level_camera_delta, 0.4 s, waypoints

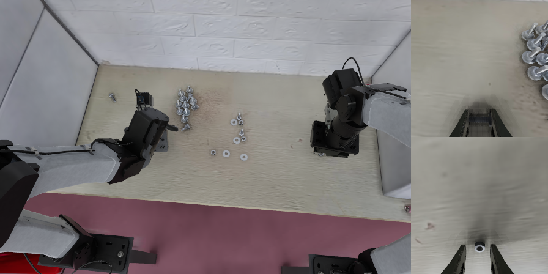R 272 685 268, 0 100 1, 98 1 -22, 30. L -171 689 340, -3 72 70, 100 2 2, 26. Camera 703, -4 91 41, 100 4 0

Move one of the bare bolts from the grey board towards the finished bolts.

R501503495498500500499 L500500500500501500495
